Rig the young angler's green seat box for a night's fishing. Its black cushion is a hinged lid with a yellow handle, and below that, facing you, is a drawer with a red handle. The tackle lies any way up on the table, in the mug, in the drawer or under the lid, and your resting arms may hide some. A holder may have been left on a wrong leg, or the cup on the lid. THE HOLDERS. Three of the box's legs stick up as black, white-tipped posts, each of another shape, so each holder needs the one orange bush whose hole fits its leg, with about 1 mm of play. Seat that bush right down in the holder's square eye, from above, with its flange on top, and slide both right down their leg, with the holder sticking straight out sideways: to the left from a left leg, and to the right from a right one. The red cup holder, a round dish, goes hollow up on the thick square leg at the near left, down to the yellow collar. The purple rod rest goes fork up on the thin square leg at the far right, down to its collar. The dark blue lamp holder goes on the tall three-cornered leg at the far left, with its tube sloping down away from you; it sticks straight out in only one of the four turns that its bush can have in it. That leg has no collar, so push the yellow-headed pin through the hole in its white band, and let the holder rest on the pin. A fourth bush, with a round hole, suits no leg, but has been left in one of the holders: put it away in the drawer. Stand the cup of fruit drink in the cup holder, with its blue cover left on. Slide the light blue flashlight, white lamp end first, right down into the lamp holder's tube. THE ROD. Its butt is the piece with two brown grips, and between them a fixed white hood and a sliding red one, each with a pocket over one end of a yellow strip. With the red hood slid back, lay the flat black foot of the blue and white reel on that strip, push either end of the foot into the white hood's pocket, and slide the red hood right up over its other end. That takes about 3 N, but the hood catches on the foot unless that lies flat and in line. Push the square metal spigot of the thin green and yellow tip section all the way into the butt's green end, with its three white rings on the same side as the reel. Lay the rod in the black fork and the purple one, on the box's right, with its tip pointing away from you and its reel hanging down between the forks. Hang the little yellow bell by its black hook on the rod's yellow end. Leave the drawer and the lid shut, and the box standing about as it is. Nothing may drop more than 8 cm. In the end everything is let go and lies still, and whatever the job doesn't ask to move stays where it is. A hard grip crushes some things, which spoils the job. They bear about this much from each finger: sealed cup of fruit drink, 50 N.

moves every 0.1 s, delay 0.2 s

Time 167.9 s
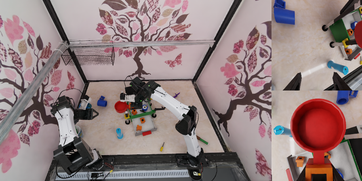C550 R492671354452588503502498600037 L434672341546579541589460478054

R483499485498485503490
R485499485497487503490
R487498487497489503490
R489498488497491503490
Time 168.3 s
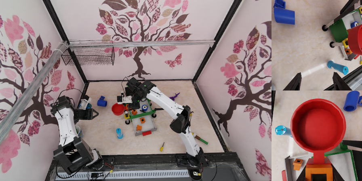C550 R487673353452588497488497599037 L434672341546579541589460478054

R489498488497491503490
R489498487497492503490
R489498487497492504490
R491497487497494503490
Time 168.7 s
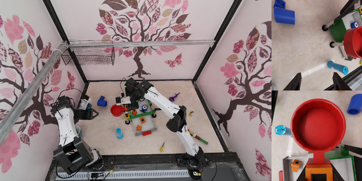C550 R484675353453588494480497598037 L434672341546579541589460478054

R493494488497495504490
R493494489497496503490
R494493489496496503490
R494493489496497504490
